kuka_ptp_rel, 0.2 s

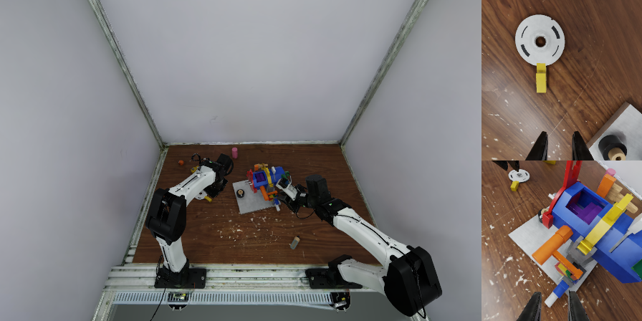R joints 22 67 41 -14 -22 -26, 288 -114 162, 50 62 -60, 82 -56 11, 26. L joints -24 105 82 -59 -13 -77, 353 190 98, 22 16 -96, 79 -61 8, 25. Camera -130 49 910, 64 2 -77, 0 -100 -2

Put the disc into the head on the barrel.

R: GRIP(26.0)
L: PTP_REL {A1 0.37, A2 0.25, A3 -1.27, A4 1.60, A5 0.05, A6 0.36}
L: GRIP(23.6)
